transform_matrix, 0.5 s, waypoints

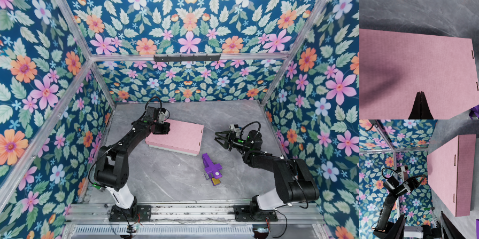R 341 -144 171, 45 89 -11, -7 -8 -99, 48. L 416 130 132, 42 -49 -77, -30 -87 39, 0. Camera -107 50 910, 61 1 -79, 0 -100 -2
right matrix: 0.891 -0.069 0.448 0.341 -0.453 -0.083 0.888 -0.144 -0.024 -0.994 -0.105 0.171; gripper: 0.048
left matrix: 0.859 -0.299 0.416 0.416 -0.067 -0.870 -0.488 0.130 0.508 0.391 -0.767 0.132; gripper: 0.000

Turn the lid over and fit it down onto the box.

right matrix: 0.886 -0.060 0.459 0.340 -0.463 -0.088 0.882 -0.143 -0.013 -0.994 -0.106 0.172
left matrix: 0.846 -0.302 0.440 0.425 -0.070 -0.880 -0.469 0.130 0.529 0.366 -0.765 0.130
